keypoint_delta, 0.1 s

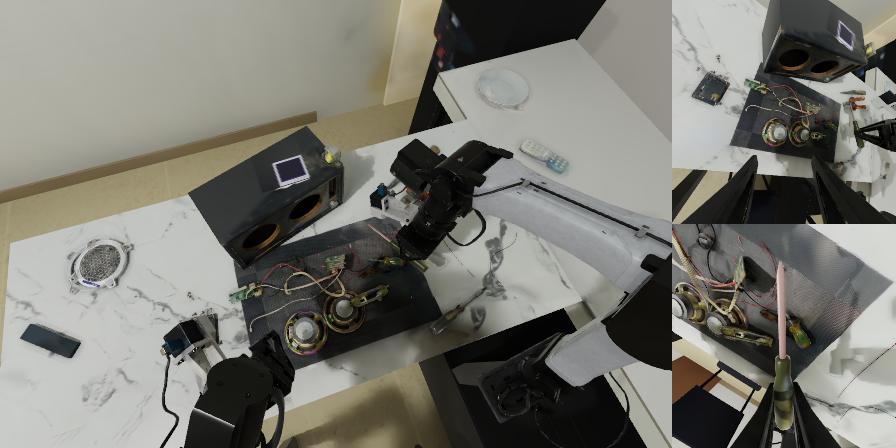R 142 606 208, -18 96 -19, 65 27 71, 19. L -112 506 25, -1 78 63, 76 -40 51, 57. Camera 720, 0 91 41, 100 0 0

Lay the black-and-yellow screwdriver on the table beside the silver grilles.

R468490491484485483458482453 L522519507489489509505493511
